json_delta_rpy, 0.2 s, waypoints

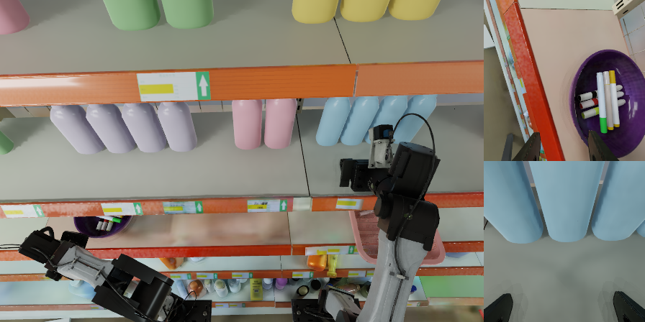R 279 -275 405, 83 1 -56, 0 -100 -2, 92. L 180 544 130, 48 42 -77, 87 -27 40, 43. Camera -106 3 984, 57 2 -82, 0 -100 -3

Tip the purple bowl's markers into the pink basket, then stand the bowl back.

{"left": {"position": {"x": 38.7, "y": 7.9, "z": -35.4}, "rotation": {"roll": -4.1, "pitch": -1.1, "yaw": 4.8}, "grip": 0.46}}
